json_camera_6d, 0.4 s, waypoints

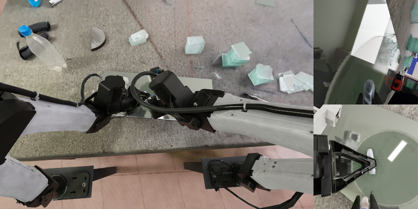R -10 -8 537, -43 -10 90, 86 -35 38, 10. L -41 -30 594, 66 -22 72, 49 -60 -63, 12. Camera 571, 3 -35 -93
{"right": {"position": [-0.010, -0.008, 0.537], "rotation": [-0.276, -0.932, -0.234, 0.857, -0.348, 0.379], "gripper": 0.010}, "left": {"position": [-0.041, -0.030, 0.594], "rotation": [-0.573, -0.770, 0.281, 0.492, -0.598, -0.633], "gripper": 0.012}}

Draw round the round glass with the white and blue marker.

{"right": {"position": [-0.018, -0.016, 0.536], "rotation": [-0.283, -0.922, -0.263, 0.854, -0.367, 0.369], "gripper": 0.000}, "left": {"position": [-0.055, -0.011, 0.612], "rotation": [-0.586, -0.756, 0.293, 0.531, -0.631, -0.565], "gripper": 0.000}}
